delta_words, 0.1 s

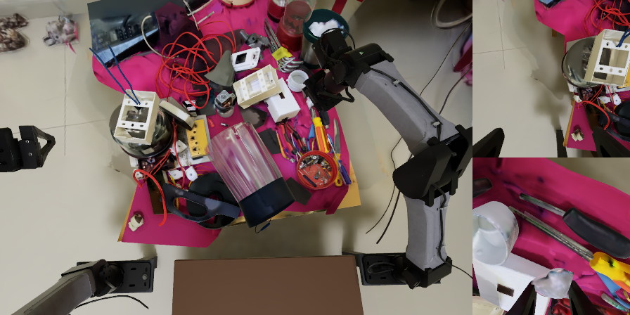R 235 659 379, -8 98 21, 58 21 -79, 34. L -384 416 153, -4 87 50, 100 2 5, 92. Camera 730, 1 96 29, 100 -1 0

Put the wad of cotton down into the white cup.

R left 4 up 2 near 2 ccw 1 tipleft 1 close 1 L right 0 tipaway 0
